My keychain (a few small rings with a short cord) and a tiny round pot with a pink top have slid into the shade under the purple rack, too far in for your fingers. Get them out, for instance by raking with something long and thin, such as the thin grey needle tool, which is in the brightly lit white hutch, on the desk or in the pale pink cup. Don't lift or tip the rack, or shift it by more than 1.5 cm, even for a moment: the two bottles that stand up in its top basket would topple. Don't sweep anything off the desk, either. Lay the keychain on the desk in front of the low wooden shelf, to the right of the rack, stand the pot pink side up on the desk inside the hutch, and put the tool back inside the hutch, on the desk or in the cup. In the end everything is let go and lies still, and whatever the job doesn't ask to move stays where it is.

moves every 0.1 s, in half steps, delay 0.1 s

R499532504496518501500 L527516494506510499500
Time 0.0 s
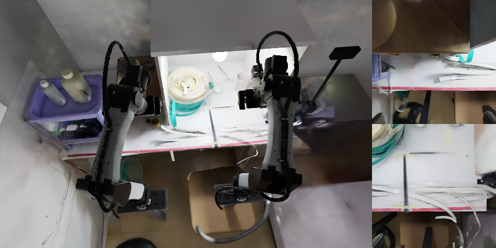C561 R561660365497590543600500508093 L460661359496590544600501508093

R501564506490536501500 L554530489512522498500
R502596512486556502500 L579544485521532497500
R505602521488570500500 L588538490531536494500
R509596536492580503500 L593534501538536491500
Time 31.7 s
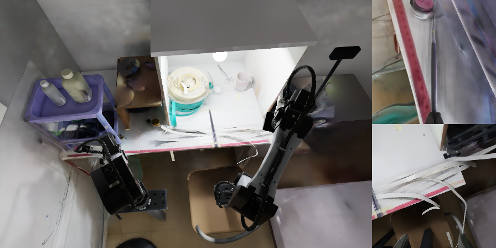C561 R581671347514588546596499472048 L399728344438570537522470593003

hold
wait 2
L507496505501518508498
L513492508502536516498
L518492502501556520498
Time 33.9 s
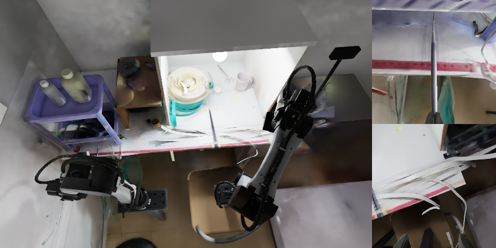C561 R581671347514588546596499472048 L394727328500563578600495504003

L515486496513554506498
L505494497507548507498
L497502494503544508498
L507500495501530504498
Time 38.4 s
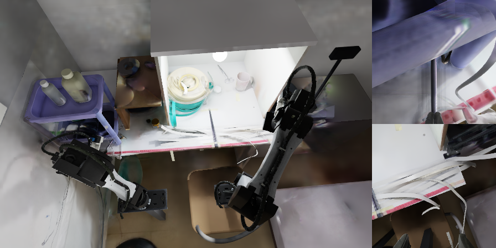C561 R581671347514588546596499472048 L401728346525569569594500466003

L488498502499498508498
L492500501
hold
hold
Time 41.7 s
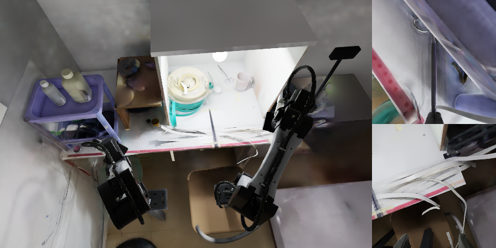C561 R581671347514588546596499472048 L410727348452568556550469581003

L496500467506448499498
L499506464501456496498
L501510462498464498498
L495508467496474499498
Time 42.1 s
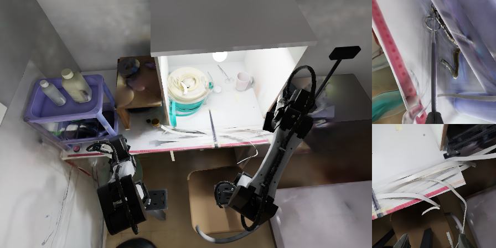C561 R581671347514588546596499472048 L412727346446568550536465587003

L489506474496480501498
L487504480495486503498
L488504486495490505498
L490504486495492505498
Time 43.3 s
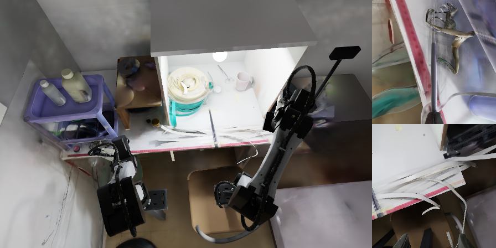C561 R581671347514588546596499472048 L411728342441568543526467590003

hold
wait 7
L502500498
L501500494500504498498
L502502486
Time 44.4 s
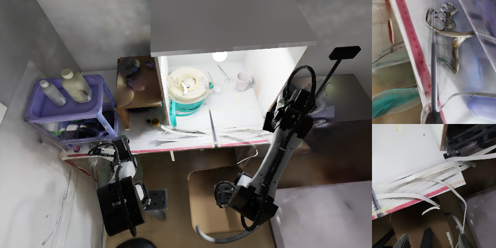C561 R581671347514588546596499472048 L411728342441568543526466590003

L505502477498504498498
L510504469496500499498
L513506463494498501498
L522510459490494501498
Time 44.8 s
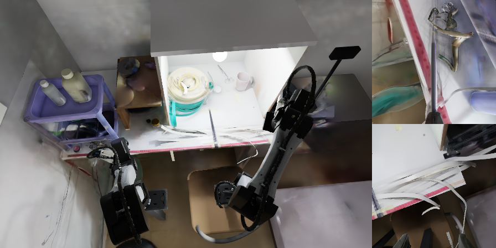C561 R581671347514588546596499472048 L412727340442568545527464589003

L529512454488492502498
L536504459488490502498
L538496459489488505498
L542496459487488504498
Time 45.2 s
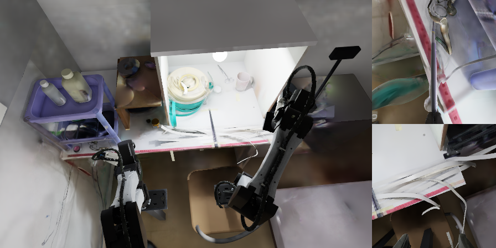C561 R581671347514588546596499472048 L419727337443569545529466589003

L544494462487488504498
L537494467487490504498
L528496470489490505498
L510496473491488505498
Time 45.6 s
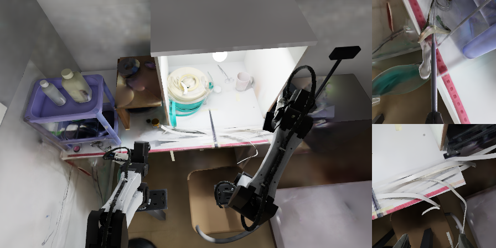C561 R581671347514588546596499472048 L428727336444570545532469589003

L497496477494488503498
L491496481495490503498
L492494485496494501498
L492494487495496503498
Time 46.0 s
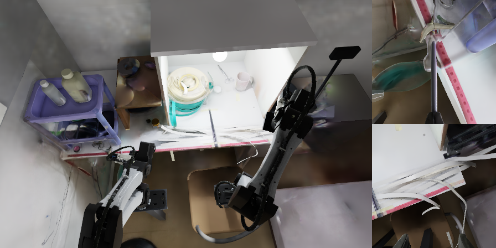C561 R581671347514588546596499472048 L430727334443570542530470591003

L493494489495496503498
L493496491495496503498
L495496495
L496494499
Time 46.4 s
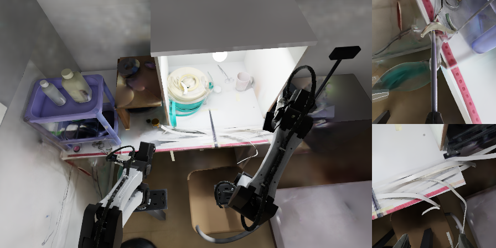C561 R581671347514588546596499472048 L429727332442571540529472592003

L498496502
L497496504
L499496504
L499496504
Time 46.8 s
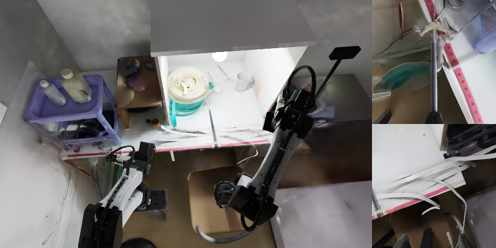C561 R581671347514588546596499472048 L429727332441571539528473592003

L499496504
L499496504
L499498504
L501498504
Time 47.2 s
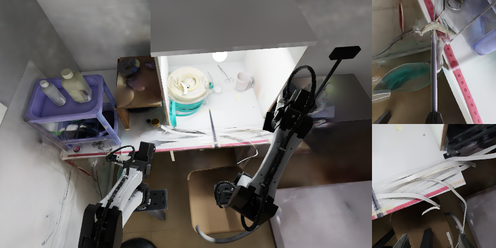C561 R581671347514588546596499472048 L429727332441571539528473592003

hold
hold
hold
hold
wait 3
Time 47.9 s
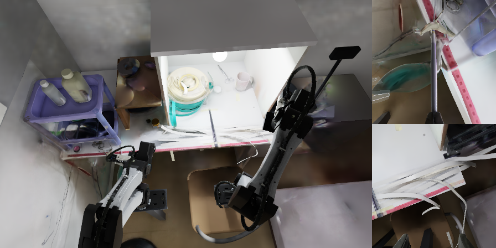C561 R581671347514588546596499472048 L429726332441570539528472592003

L498500500503500508498
L498498500504498517498
L500502502503500523498
L498504500501500524498
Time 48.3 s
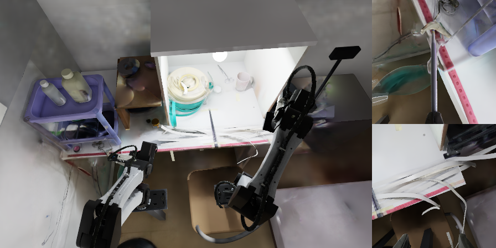C561 R581671347514588546596499472048 L430726333438567540530473591003

L497502504499502520498
L499500508498506516498
L501500510494510511498
L504500515491514509498
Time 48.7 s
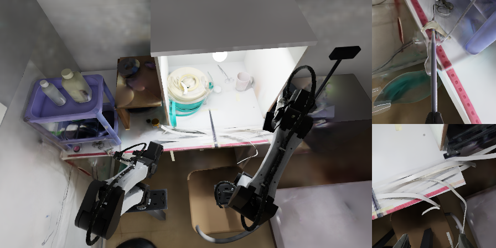C561 R581671347514588546596499472048 L430727335433562540535478591003

L502502512485520506498
L503504510483522504498
L501504506484522502498
L502510500484520502498
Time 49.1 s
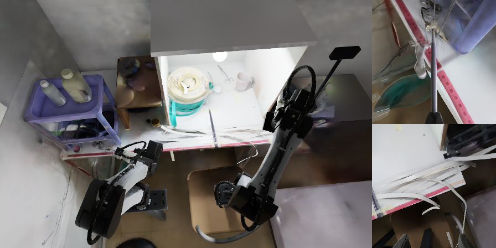C561 R581671347514588546596499472048 L430726337434561543543483589003

L503512496484518502498
L503514494484516502498
L501514492486512500498
L501516490488508498498
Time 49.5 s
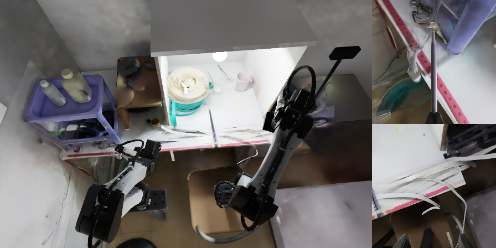C561 R581671347514588546596499472048 L430725338435562545548487587003

L501516490490506497498
L503516490492506497498
L503516490492504497498
L501514490494504497498
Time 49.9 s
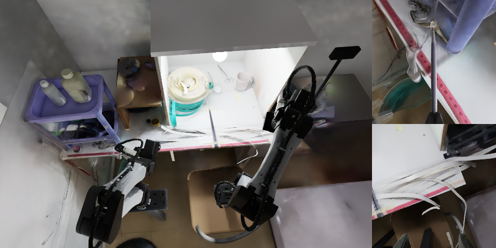C561 R581671347514588546596499472048 L430726338436563545549488586003

L501512490
L499508494
hold
hold
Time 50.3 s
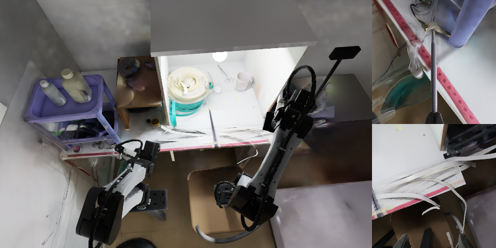C561 R581671347514588546596499472048 L431727337438565544551490586003

hold
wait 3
L503496494500498502498
L508494489497496504498
L515494482493494505498
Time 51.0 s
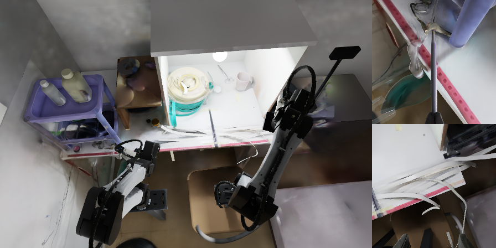C561 R581671347514588546596499472048 L431728337438565544551490586003

L517490476491494509498
L522486475488494511498
L523486469488492512498
L523484465486492512498
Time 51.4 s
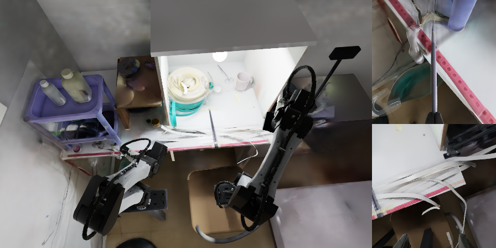C561 R581671347514588546596499472048 L436729334438567541553497585003

L523484463484492512498
L521482463484492512498
L519482462484492512498
L519484464484494510498
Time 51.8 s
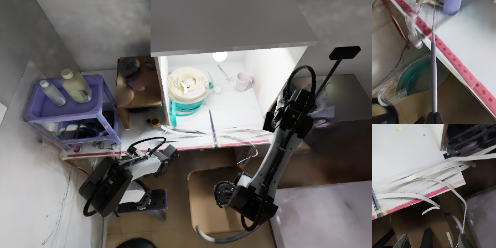C561 R581671347514588546596499472048 L443728331436567537554505584003

L519486468487494508498
L516490474489494507498
L513494480491496505498
L502494484493496505498
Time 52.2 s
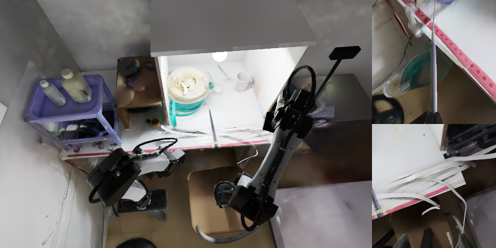C561 R581671347514588546596499472048 L448728329436568535554508584003

L496492485493496505498
L493490489493496507498
L493490489493496507498
L493488489495498509498
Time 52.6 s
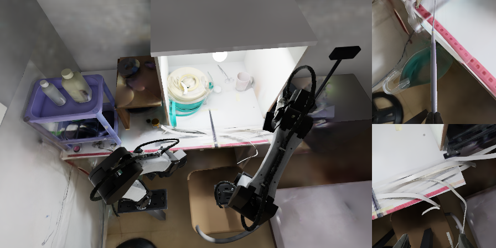C561 R581671347514588546596499472048 L448728328436569534554508584003

L491488489495498509498
L491490491495498507498
L491492493495498505498
L495496495
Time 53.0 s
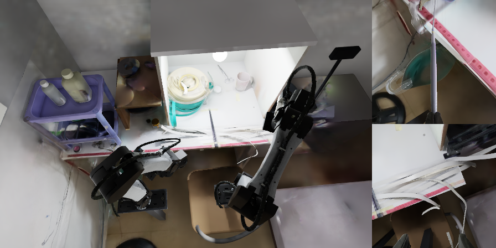C561 R581671347514588546596499472048 L448727328434568533553510584003

L497498495
hold
hold
hold
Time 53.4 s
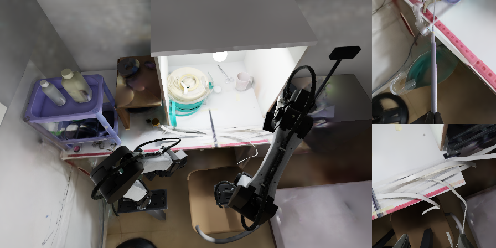C561 R581671347514588546596499472048 L447727327433567532552512584003

hold
L514480490496504483498
L525458479492506469498
L558420490496530467498
L583394501501552478498
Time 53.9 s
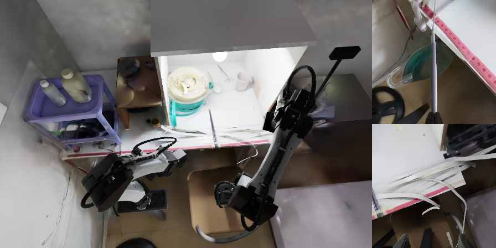C561 R581671347514588546596499472048 L450722326442574534554504584003

L596384509503570496498
L595382515505576507498
L592384521511578512498
L595382527516582512498
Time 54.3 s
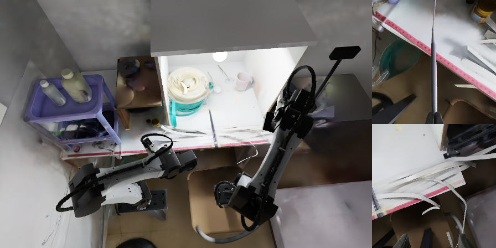C561 R581671347514588546596499472048 L469704328465578553580495559003

L603378530521584511498
L610376534523586509498
L629378542523586507498
L646382553526586502498
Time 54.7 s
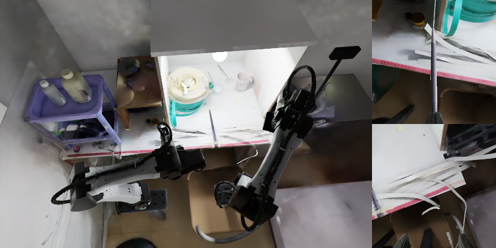C561 R581671347514588546596499472048 L484687330489574567598496521003

L667406576527578498498
L679430596525568495498
L676476615517546492498
L670504625514530488498
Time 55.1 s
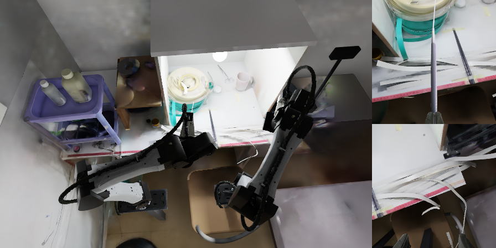C561 R581671347514588546596499472048 L504677341509569571599500488003

L656532627510512483498
L644546629511502481498
L635552630509494479498
L629556633509490479498
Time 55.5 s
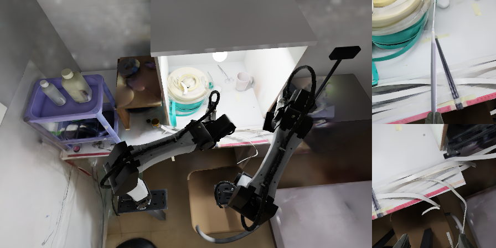C561 R581671347514588546596499472048 L525692360507572569599505485003

L625558633509488481498
L621562632508486483498
L619564632506484483498
L619564634506482483498
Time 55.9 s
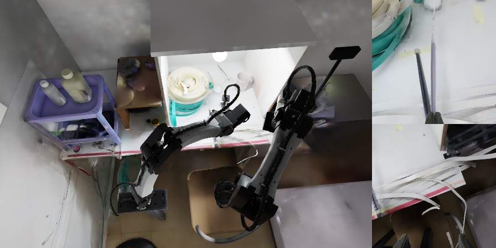C561 R581671347514588546596499472048 L543708380502574567600505492003

L604558622510484483498
L586556607514486486498
L551564570513492494498
L530570547512496500498
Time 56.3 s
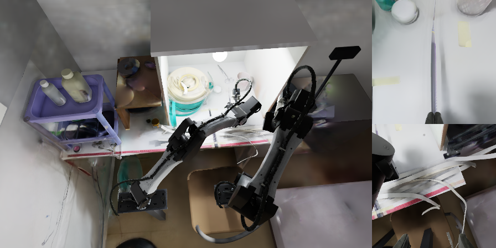C561 R581671347514588546596499472048 L558721395501573569600501498003

L512544530512496500498
L514512530515496494498
L516490527513498492498
L517488525513500492498
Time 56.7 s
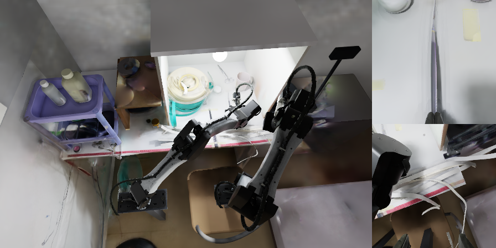C561 R581671347514588546596499472048 L557727396497573569600505499003

L517488525513498492498
L517490525513498492498
L515490522511498491498
L512490518509500493498
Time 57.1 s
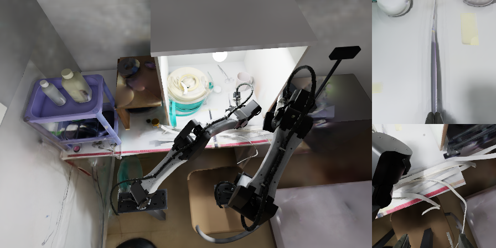C561 R581671347514588546596499472048 L558727397498571570600504499003

L508490513507500495498
L505492509
L501496504
hold
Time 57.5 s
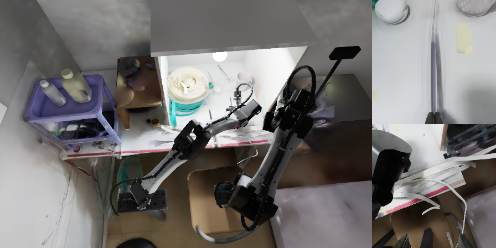C561 R581671347514588546596499472048 L559726399500569573600501499003

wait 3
L498510498
L498520498
L498524498
L496530497
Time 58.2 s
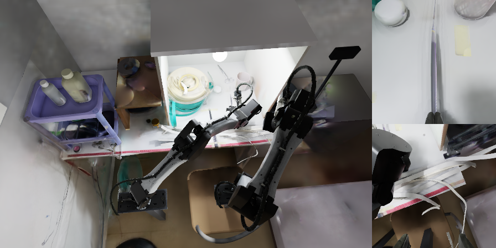C561 R581671347514588546596499472048 L560726399500568573600500499003

L495530495
L493530495
L493526493495500503530
L493522493497500504530
